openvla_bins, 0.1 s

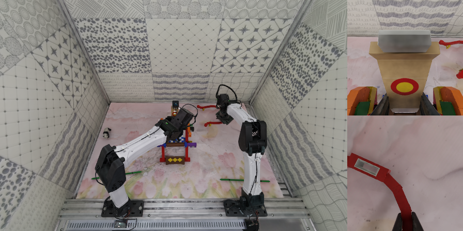R 353 37 1035, 29 36 88, 59 66 -47, 14. L 7 20 817, -3 -26 96, 100 -1 3, 39. Camera 881, 0 -64 -77

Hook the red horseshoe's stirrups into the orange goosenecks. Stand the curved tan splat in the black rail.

128 128 128 128 128 128 0 128 129 129 128 128 128 0
